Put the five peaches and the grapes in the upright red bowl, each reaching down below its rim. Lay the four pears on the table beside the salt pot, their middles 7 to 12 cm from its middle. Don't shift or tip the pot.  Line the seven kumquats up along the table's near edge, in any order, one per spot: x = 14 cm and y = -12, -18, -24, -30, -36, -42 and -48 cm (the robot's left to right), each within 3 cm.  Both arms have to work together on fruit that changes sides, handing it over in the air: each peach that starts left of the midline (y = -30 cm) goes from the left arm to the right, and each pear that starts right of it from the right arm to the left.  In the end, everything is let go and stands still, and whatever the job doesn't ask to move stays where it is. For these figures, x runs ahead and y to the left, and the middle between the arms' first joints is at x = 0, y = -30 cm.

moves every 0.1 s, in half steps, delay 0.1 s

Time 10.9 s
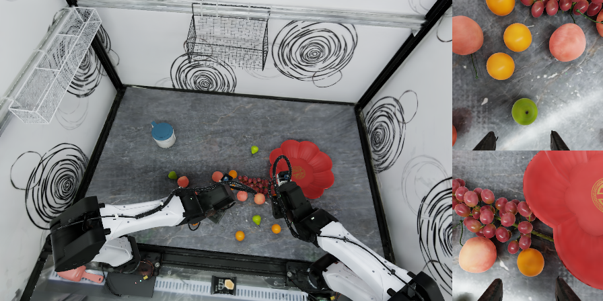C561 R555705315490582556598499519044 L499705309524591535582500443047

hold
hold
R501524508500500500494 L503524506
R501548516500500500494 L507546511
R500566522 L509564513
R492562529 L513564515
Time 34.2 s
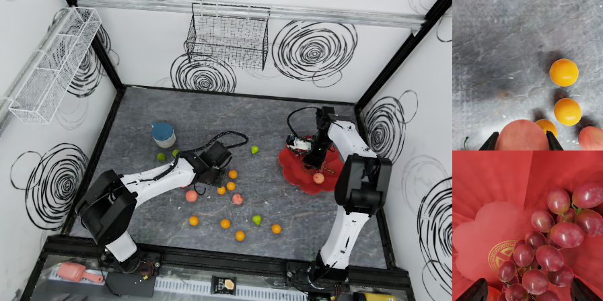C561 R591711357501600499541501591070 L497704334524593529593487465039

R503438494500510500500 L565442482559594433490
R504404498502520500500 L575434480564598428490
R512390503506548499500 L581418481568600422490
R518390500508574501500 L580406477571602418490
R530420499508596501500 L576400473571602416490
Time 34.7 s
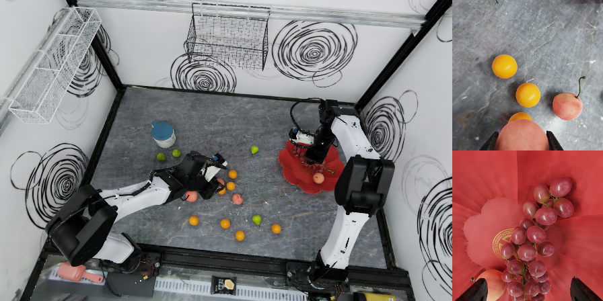C561 R591702359500600499550501587070 L502703327567570524555474421039

R538442503510608501500 L569406466571602418490
R543458510512614501500 L555422465562588430490
R546464518516616499500 L541430464553574441490
R548466524518616498500 L528436472540550456490
R549472528518618496500 L518444478529532467490
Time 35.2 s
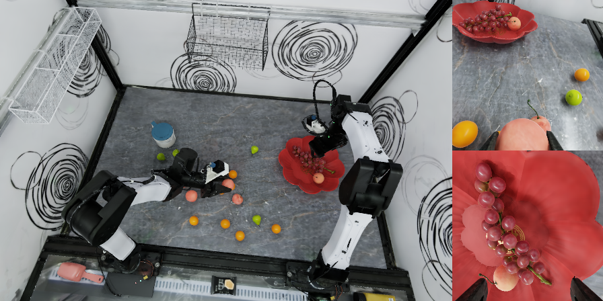C561 R598697359501600501591499542070 L510696323593537500505488401039

R551476532518618496506 L513452487522520478490
R553482536518618496506 L509464491515514485490
R553492536516618497505 L507472493511510487490
R555496533516620497500 L506472496509508489490
R555496533516620497500 L506476497507506491490
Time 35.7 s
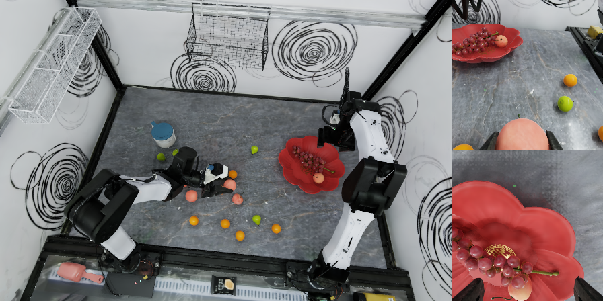C561 R606696363505600505597497476077 L512692322595529494495496400039

R555492533516620495500 L504484498505504494490
R555496529514606495500 L502488502
R554504525512594495500 L502492502
R543518514508566495500 L500496502
R535526511506544496500
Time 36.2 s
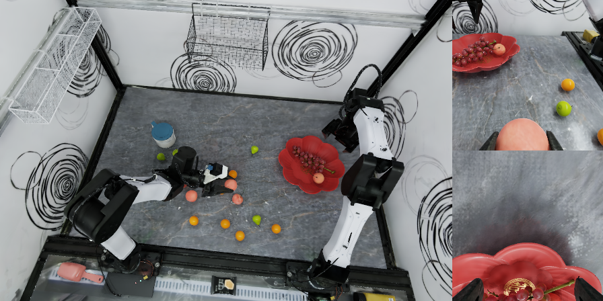C561 R614698368510599506566498425077 L512690321596526492492499400039

R525528510506526496500
R519530510505516494500
R515524509505510494500
R515512509505508494500
R515502511505508494500
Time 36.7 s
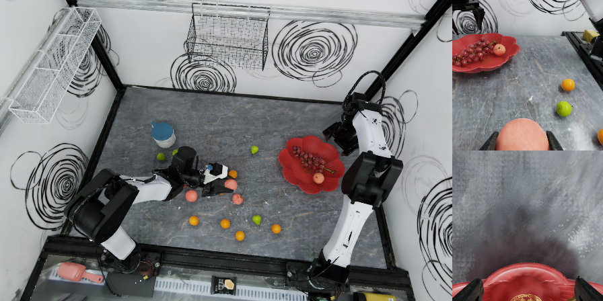C561 R615704368510599504556498417077 L512690321596526492492499400039

R515496511505506494500
R515496509505506494500
R515496509505506494500
R513496507504506496500
R510496501
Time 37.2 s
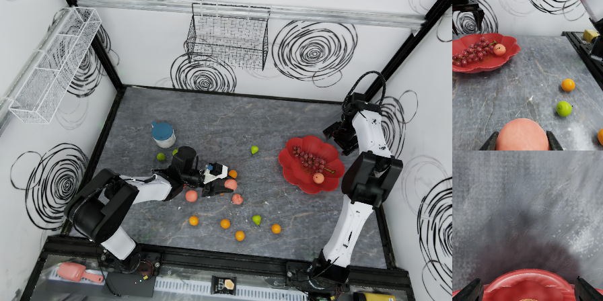C561 R616704369512599506555499417077 L512690321596526492492499400039

R506498499
R504498502
R500498502
hold
hold
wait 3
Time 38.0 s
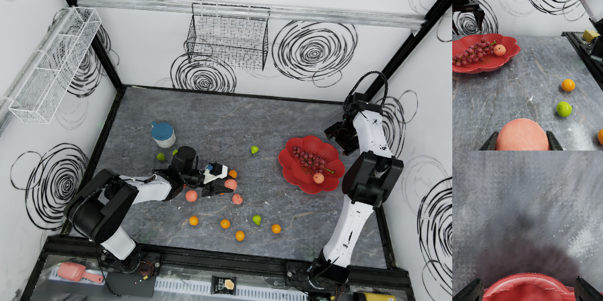C561 R617704369513599506553498415077 L512690321596526492492500400039

hold
hold
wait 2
R496514500500496500506
R496526502500492500506
R494538503500492500500
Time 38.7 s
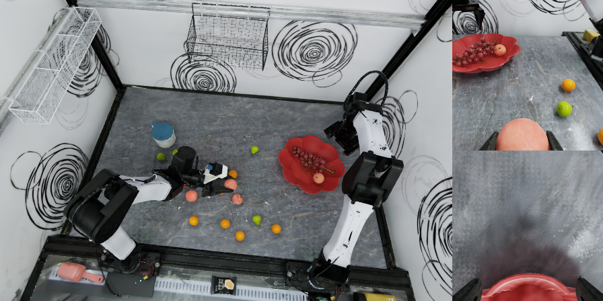C561 R618704370513599507553499416081 L512690321596526492492499400039

R494548501498494500500
R492542499
R490536497
R485526493
R483516491
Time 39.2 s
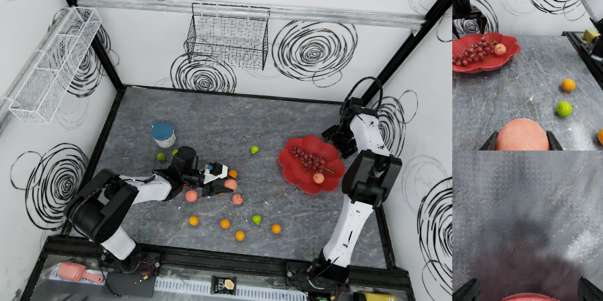C561 R617711369513599506554498416082 L512690321596526492492499400039

R481504488504504500500
R476496480504508500500
R469488470504514500500
R467474469506520497500
R467464469508522497500
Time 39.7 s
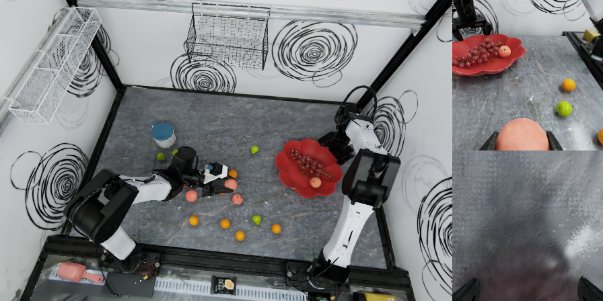C561 R615717364512599502550496414082 L512690321596526492492499400039

R469464470510526495500
R471466470510524495500
R473470470510524495500
R476472478508520497500
R480474482508516497500
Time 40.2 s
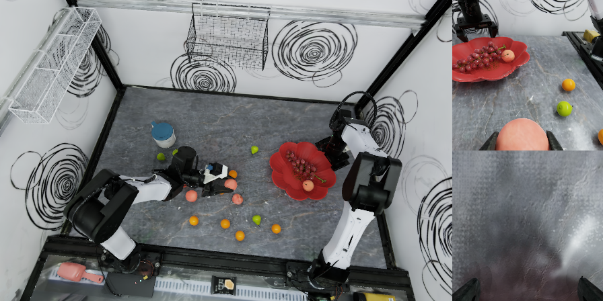C561 R610715358514599500538495408082 L512690321596526492492499400039

R487476491508510497500
R489476491506506497500
R492476497506504497500
R492476497506502497500
R490476497506500497500
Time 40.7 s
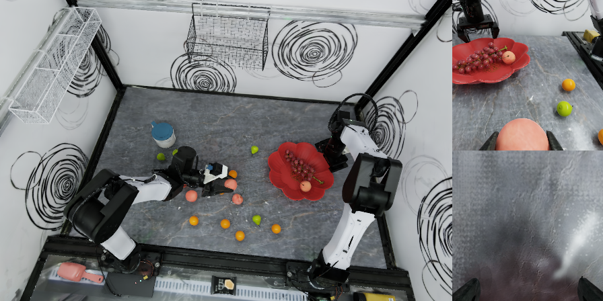C561 R609715357514599500532496405082 L512690321596526492492499400039

R490476497506500497500
R492478499
R496484500
R502494498
R502502496
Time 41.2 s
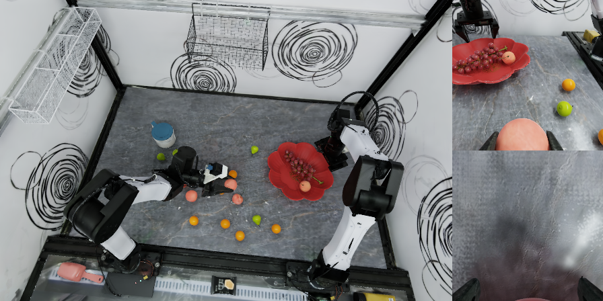C561 R607712357515599503532498405083 L512690321596526492492499400039

R502504498
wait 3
R506488501
R510476505
R510460503500498502500
R508444505
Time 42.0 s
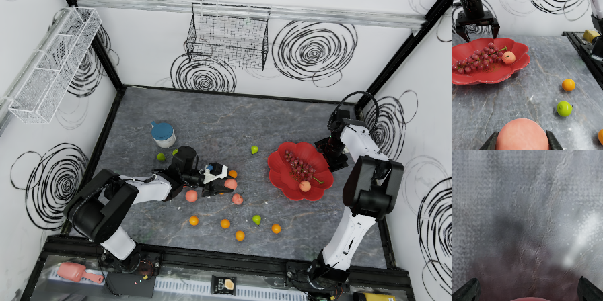C561 R608711356515599503532498405083 L512690321596526492492499400039

R490422495509484515500
R470400482517472531500
R427398462528454550500
R387412445536440565500
R348454431538430575496
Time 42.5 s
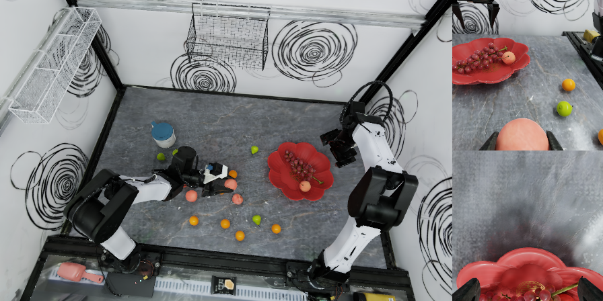C561 R604695354503599514542512410083 L512690321596526492492499400039

R328478440543424581500
R321486449549424582495
R318478455555422584500
R318468457561424585495
R312458456564422587500
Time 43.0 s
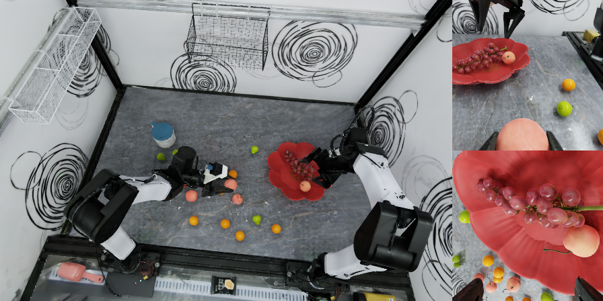C561 R576693336453585524558550436076 L512690321596526492492499400039

R313452454564424589500
R317448449564424591500
R323446449559434583495
R327444448555444576495
R353446466543464557500
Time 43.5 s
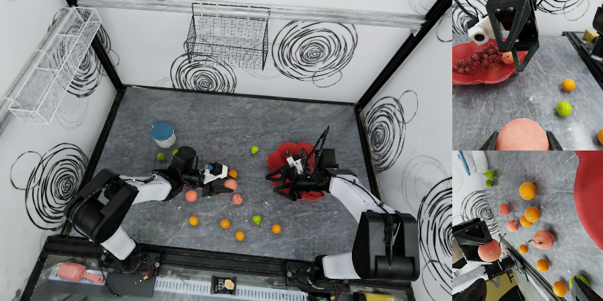C561 R542693322414549513545586476071 L512690321596526492492499400039

R379446488532478541500
R417448513525490530500
R440458521518496523500
R467472519513498515500
R483486513507498509500
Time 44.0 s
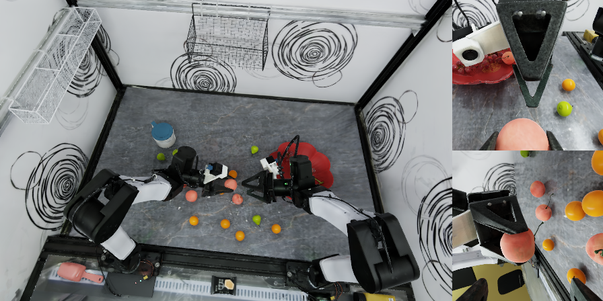C561 R522689318405531508530595493069 L512690321596526492492499400039

R491496509505498508500
R492502505503496506500
R494504501503494506500
R494504499502494504500
R496502496502494504500
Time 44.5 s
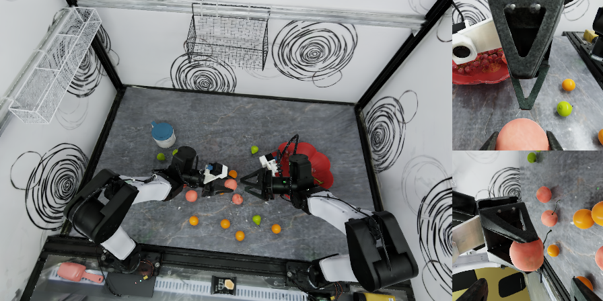C561 R521688320405529510528596494069 L512690321596526492492499400039

R496496494502494504500
R496496494502494504500
R497498494
R498498496
hold
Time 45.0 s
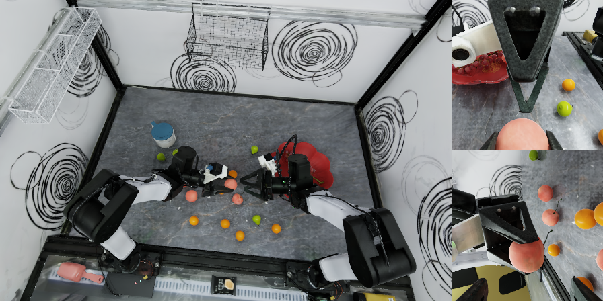C561 R521688320404527508527596495069 L512690321596526492492499400039

hold
hold
hold
R478506504
R454510506
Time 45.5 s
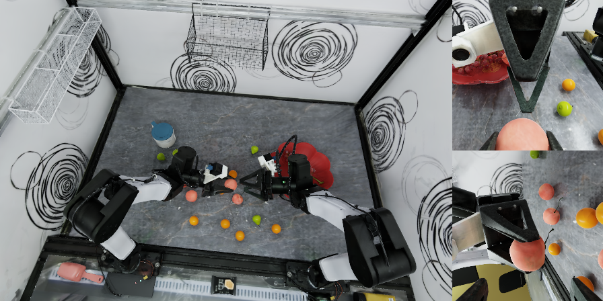C561 R520688320404527507526596496069 L512690321596526492492499400039

R439514511
R437514519500508498500
R454504530502512500500
R469496535504514500500
R483486536506514501500
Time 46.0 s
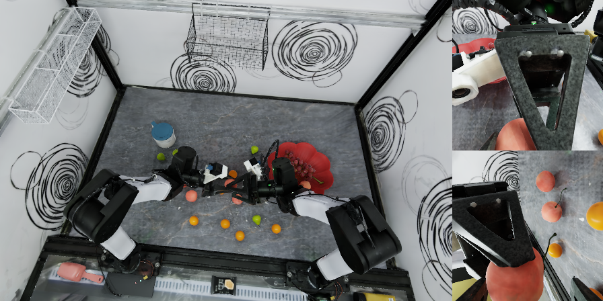C561 R510692317404528501528596495069 L512690321596526492492499400039

R491484533506512501500
R494488529504510502460
R496490526502510500460
R498496522500510498471 L502496500
R500498518500508498486 L502496498
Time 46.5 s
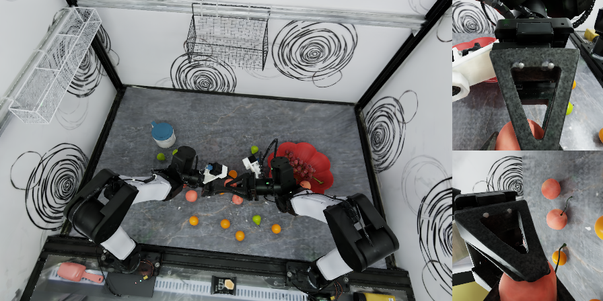C561 R508691319404526504526596496037 L512690322596526493492500400039

R500498518502508498487 L502498498500500500524
R500498518502508498487 L502498500500500500524
R515494513502506498487 L486494501500500500519
R532488501 L470490503
R562486495499508486490 L444488503499494512500
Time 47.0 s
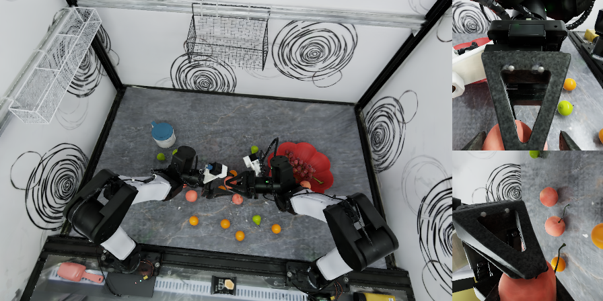C561 R509691321404528508528596495036 L511689322596526493493500400062

R586478493500514472490 L424494502496488526500
R598482498499524444490 L425518496492478551500
R603502505493534420490 L436544497488468571500
R613532512486544403490 L444572499485466578495
R631558509477550394490 L442594499483466578495
